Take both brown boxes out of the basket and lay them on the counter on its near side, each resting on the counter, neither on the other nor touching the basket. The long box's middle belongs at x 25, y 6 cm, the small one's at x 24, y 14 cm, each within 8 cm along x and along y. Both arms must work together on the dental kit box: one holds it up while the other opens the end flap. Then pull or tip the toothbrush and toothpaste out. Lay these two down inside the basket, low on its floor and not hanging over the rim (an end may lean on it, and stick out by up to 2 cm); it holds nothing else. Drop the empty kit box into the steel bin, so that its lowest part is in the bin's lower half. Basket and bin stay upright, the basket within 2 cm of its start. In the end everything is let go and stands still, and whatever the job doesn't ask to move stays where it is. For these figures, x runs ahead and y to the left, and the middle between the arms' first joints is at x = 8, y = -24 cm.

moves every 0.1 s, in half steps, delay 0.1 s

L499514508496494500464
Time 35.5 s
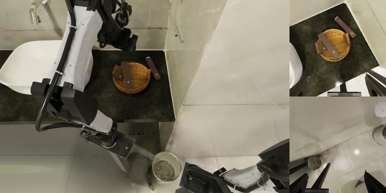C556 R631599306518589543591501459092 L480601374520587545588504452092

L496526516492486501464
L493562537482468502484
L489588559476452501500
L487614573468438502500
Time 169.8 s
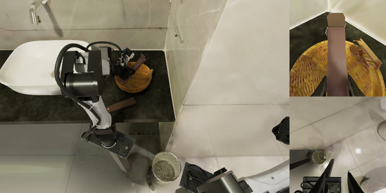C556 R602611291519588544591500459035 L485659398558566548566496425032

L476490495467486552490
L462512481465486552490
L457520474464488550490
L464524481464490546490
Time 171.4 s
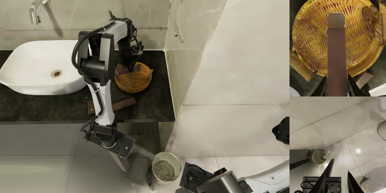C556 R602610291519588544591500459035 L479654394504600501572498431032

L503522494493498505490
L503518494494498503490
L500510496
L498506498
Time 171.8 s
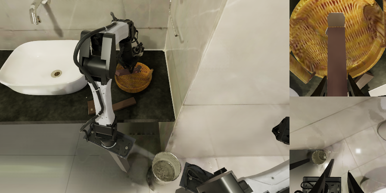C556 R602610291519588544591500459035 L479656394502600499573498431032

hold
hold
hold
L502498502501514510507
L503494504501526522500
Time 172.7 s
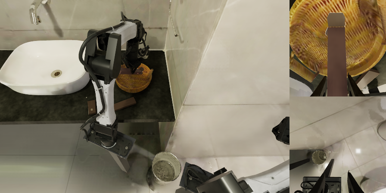C556 R602610291519588544591500459035 L482655394486599500558508419032

L495478524506558547500
L495476524506558547500
L495476524506558549500
L495474524506558549500
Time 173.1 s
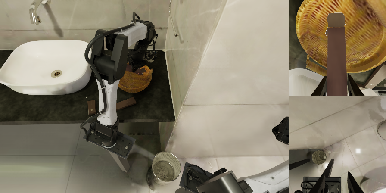C556 R602610291519588544591500459035 L483652396464593511526521406032

L495474524506558549500
L493476521504556549500
L490484515501540538500
L485490506499528528500
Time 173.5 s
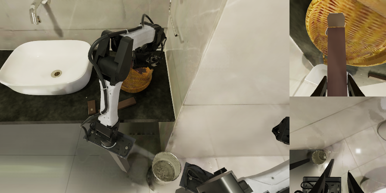C556 R602610291519588544591500459035 L484649399452584523499526403032

L485494504500516518500
L488498501499510512500
L492498499499506508500
L494500497499506506500
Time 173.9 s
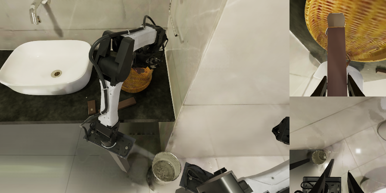C556 R602610291519588544591500459035 L483648401447581527490525404032

L494500497
L496498498
L498494500
L500492500
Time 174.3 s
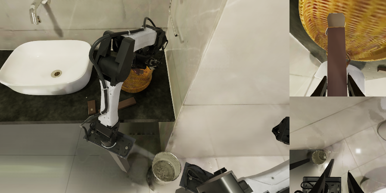C556 R602610291519588544591500459035 L482649400445579527487524404032

L500492500
L500494500
L500494500
L500494500
hold
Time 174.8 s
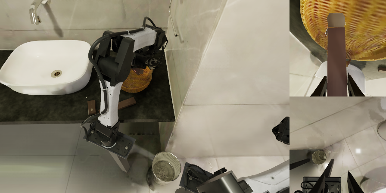C556 R602610291519588544591500459035 L482648400446579528487524404032

hold
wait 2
L489456493
L480412483
L463364475
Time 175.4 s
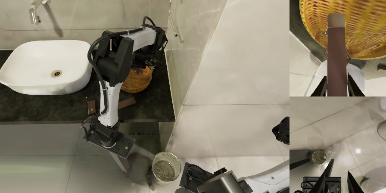C556 R602610291519588544591500459035 L481646399445579526486522404032

L453336476511500493500
L446352477509498493500
L450376480507500495500
L473432493
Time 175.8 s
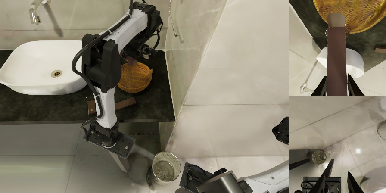C556 R602610291519588544591500459035 L472619392446579529487526404032

L490472501
L555626545
L610760586
L545640528485496506500
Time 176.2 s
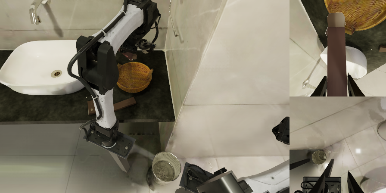C556 R602610291519588544591500459035 L476623398450579536486533407032

L448452445479494509500
L431354451502492498500
L466380498524494487500
L493462507511498495500
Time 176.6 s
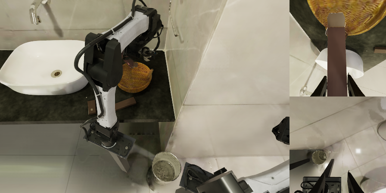C556 R602610291519588544591500459035 L474624393447579529487526404032

L499514506492500503500
L499518506491500505500
L499518506492500503500
L499512506494500501500
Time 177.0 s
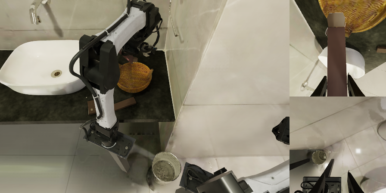C556 R602610291519588544591500459035 L474622394447579530486527405032

L500504504
hold
L502498502
hold
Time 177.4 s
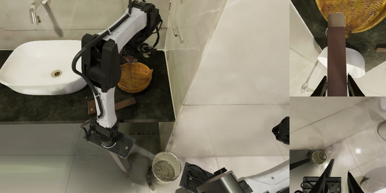C556 R602610291519588544591500459035 L474623394447579529486526404032

hold
hold
hold
hold
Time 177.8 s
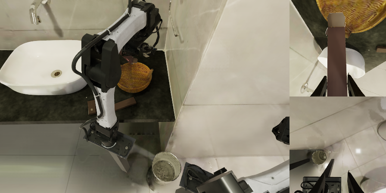C556 R602610291519588544591500459035 L474623394447580529486526404032

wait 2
L504502502507498489490
L507504505513496475490
L513508506525494449490
L518508498533492428490
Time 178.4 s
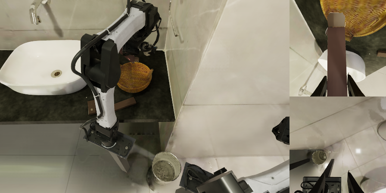C556 R602610291519588544591500459035 L475625397456583534492534406032

L523506491539492414490
L532510488538494408490
L540518487536496404490
L546524488535496400490
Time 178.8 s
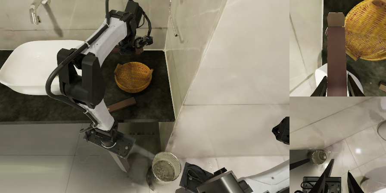C556 R602610291519588544591500459035 L477625400491581558518558421032

L550520488533498397490
L550514486533498395490
L550504488531500393490
L550498486529500393490
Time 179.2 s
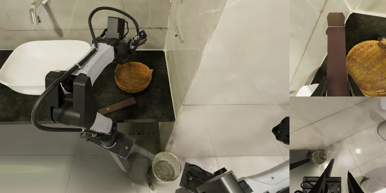C556 R602610291519588544591500459035 L481626404525556579552561440032

L548496488529502393490
L546500488525502392490
L538508487521504394490
L533520492517504395490
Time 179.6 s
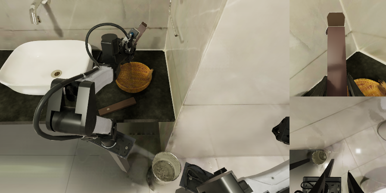C556 R602610291519588544591500459035 L488618407543506590580543459032

L527538493503504412490
L521544495492504431490
L529414544488500454490
L543288592487500472490
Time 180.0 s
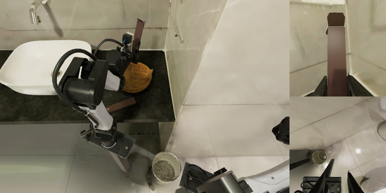C556 R602610291519588544591500459035 L492621410544489589589516458032

L534262567513498479490
L512310514530498482490
L477582429509500491490
L455774379497500496490
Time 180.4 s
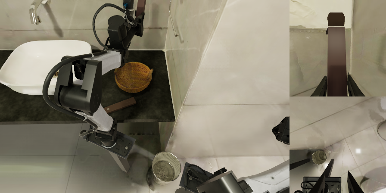C556 R602610291519588544591500459035 L496593418542476588591511460032

L491632459482502500490
L536412571465502504490
L540262565511502493490
L520262515544502485490
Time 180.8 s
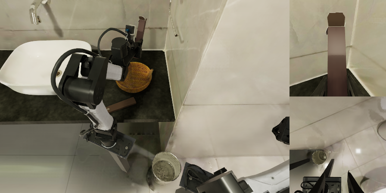C556 R602610291519588544591500459035 L496613420542498591591506459032

L479560425515502492490
L456782382
L493642461480502502490
L538414571465502504490
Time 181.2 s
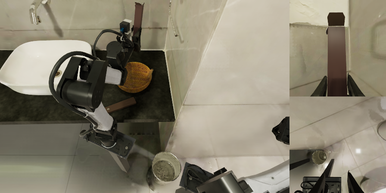C556 R602610291519588544591500459035 L493613411541480589591510460032

L540262565513502494490
L522262515544502485490
L479562425515500492490
L456780382
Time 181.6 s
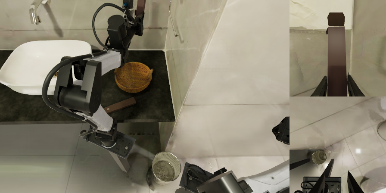C556 R602610291519588544591500459035 L496592417541475588591511460032

L465776405480502502490
L485682458465502504490
L500538482490504499490
L502492484502504496490
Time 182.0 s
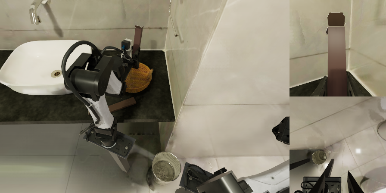C556 R602610291519588544591500459035 L491627407540485590591509460032

L502496484500504496490
L502494484502504496490
L500494486
L501496490
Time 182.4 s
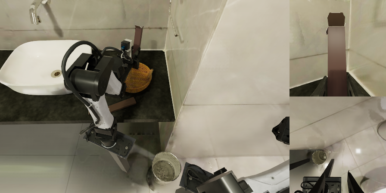C556 R602610291519588544591500459035 L492627406541485590591508459032

L501498494
L500498496
hold
hold
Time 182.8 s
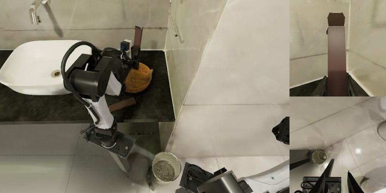C556 R602610291519588544591500459035 L492626405542484589591507459032

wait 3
L499508496486504496505
L497514494472506495500
L494522485449512488500
L493524479436516482500
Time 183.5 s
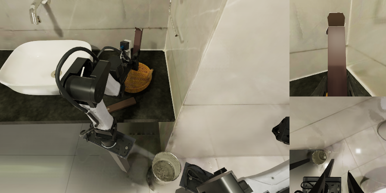C556 R602610291519588544591500459035 L491630404543497590590501457032

L495512477431520475500
L500492484435522470500
L506490485438520464500
L508498485441518458500
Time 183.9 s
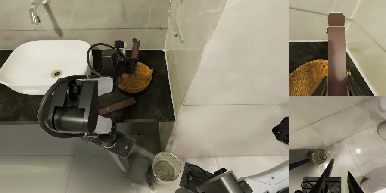C556 R602610291519588544591500459035 L488640398550534580586470459032

L508506483448512449500
L506516485451506443500
L506534481450500435500
L507542479448496429500
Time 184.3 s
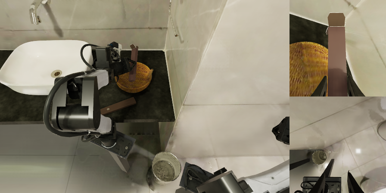C556 R602610291519588544591500459035 L486643394562541567572436472032

L506552470445494427500
L505568462437492424500
L504564464440492428500
L504560464442494430500
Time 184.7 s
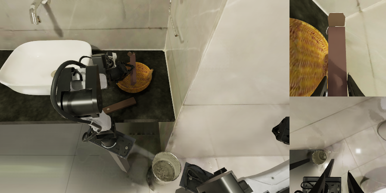C556 R602610291519588544591500459035 L485649392570533564550414490032

L507542473454498450500
L509526479466500468500
L507490489458502481500
L505470495443502487500
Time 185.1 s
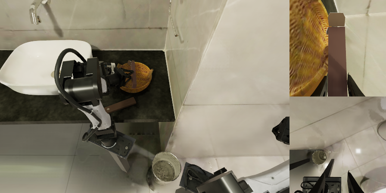C556 R602610291519588544591500459035 L486656387576532557526405519032

L499422512437502490500
L496384532438502492500
L496402532454502496500
L496432532472502501500
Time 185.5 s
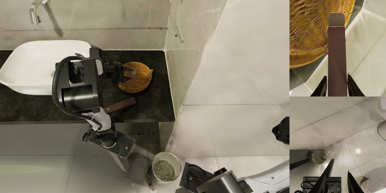C556 R602610291519588544591500459035 L486645386578547540519420557032

L498476520484502502500
L498494516494502503500
L499500512
L499498510
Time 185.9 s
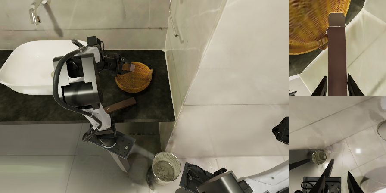C556 R602610291519588544591500459035 L485639388578551536519426565032

L499498510
L501498510
L501498508
L501500504
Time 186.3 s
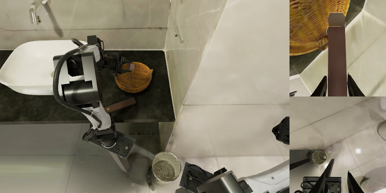C556 R602610291519588544591500459035 L485639389578552535519427565032

hold
hold
hold
hold
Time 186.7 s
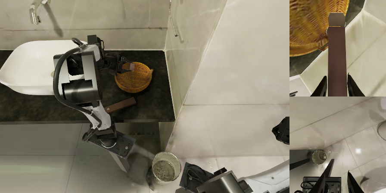C556 R602610291519588544591500459035 L485639389578552535520426565032

hold
hold
hold
hold
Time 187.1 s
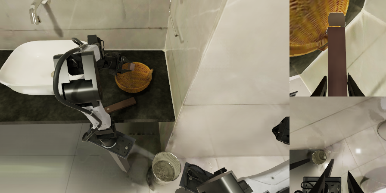C556 R602610291519588544591500459035 L485639389578552535520426564032

hold
hold
hold
hold
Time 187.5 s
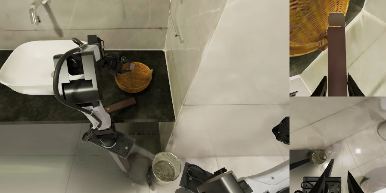C556 R602610291519588544591500459035 L485639389578552535520426564032

hold
hold
hold
hold
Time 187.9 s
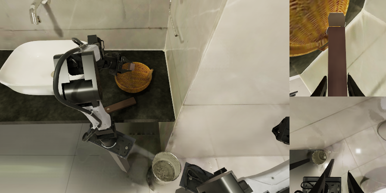C556 R602610291519588544591500459035 L485639389578552535520426564032

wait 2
L498492520484500498500
L495484540468500496500
L492474567458500497500
L490470577452500496500
L490472577456498497500
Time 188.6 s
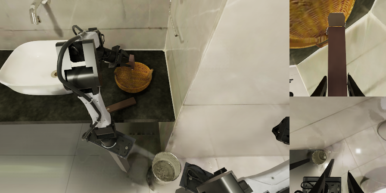C556 R602610291519588544591500459035 L484635398580556519518446582032

L489478571460498499500
L493488543476498499500
L495500524490498501500
L498502502
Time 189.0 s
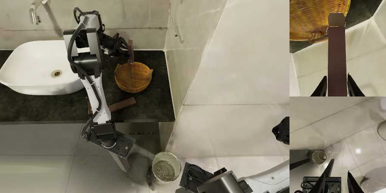C556 R602610291519588544591500459035 L483632407581558510518459589032

hold
L500504500
L500504500
L500504500
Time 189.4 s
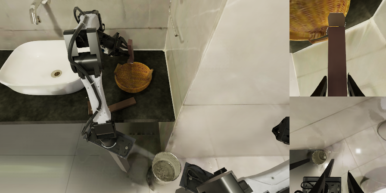C556 R602610291519588544591500459035 L483632408581558510518459589032

L500504498
hold
hold
hold
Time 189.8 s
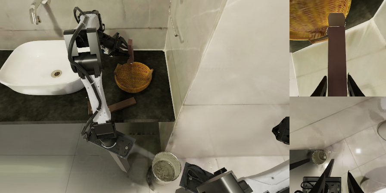C556 R602610291519588544591500459035 L483632408581558510518460590032

L499506492511510505500
L498508484523520513500
L497512473536532519500
L498512464547540524500
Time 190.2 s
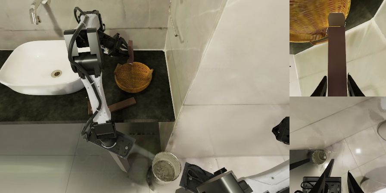C556 R602610291519588544591500459035 L483634406579561508525457587032

L497504459557546527500
L495494461565550530500
L493494461565552530500
L493500461563552532500
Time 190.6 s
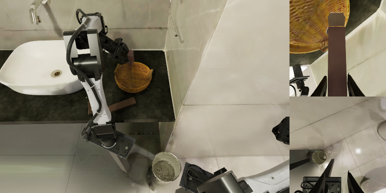C556 R602610291519588544591500459035 L483636401573568507545444570032

L493506463563552532500
L491506463563552532500
L491504461561552532500
L491504461561552532500
